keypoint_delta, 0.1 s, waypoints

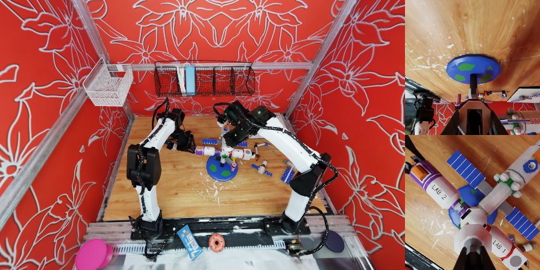R 128 610 463, -23 93 28, 78 0 63, 16. L -43 705 491, 53 85 -5, 10 0 99, 33. Camera 863, 0 77 64, 100 -1 0

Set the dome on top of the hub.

R491508507511499512486499492 L499501500497500466504499531
